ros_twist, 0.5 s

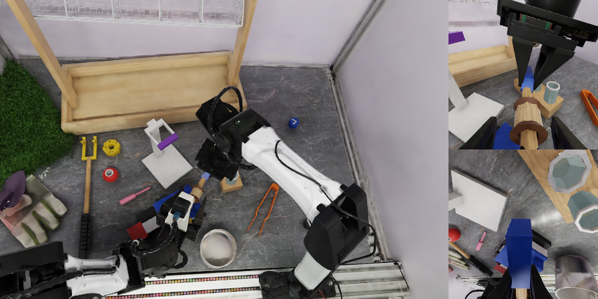R 283 -63 135, -2 27 -96, -47 -85 -23, 17. L 216 -21 133, 88 -44 -15, -45 -90 0, 55. Camera 5 -6 865, 42 -13 -90, -6 -99 11

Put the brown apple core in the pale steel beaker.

right_twist: {linear: {x: 0.000, y: 0.000, z: 0.000}, angular: {x: 0.00, y: 0.00, z: 0.00}}
right_gripper: {position: 0.000}
left_twist: {linear: {x: 0.005, y: -0.001, z: -0.002}, angular: {x: 0.00, y: 0.00, z: 0.00}}
left_gripper: {position: 0.056}
